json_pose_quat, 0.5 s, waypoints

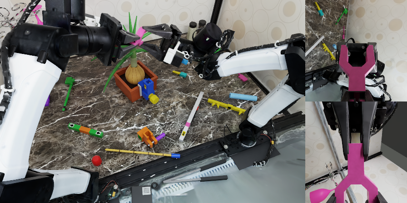R 246 17 391, 19 90 39, 12 -42 90, 45. L 204 59 416, 32 -85 -43, 12 -41 90, 18. Camera -237 166 730, 59 -21 -78, -34 -94 0
{"right": {"position": [0.246, 0.017, 0.391], "rotation": [0.000, 0.111, 0.539, 0.835], "gripper": 0.045}, "left": {"position": [0.204, 0.059, 0.416], "rotation": [0.524, 0.834, 0.137, 0.103], "gripper": 0.018}}

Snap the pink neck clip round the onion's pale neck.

{"right": {"position": [0.242, -0.002, 0.403], "rotation": [0.022, 0.098, 0.514, 0.852], "gripper": 0.058}, "left": {"position": [0.209, 0.069, 0.369], "rotation": [0.427, 0.872, 0.144, 0.190], "gripper": 0.000}}
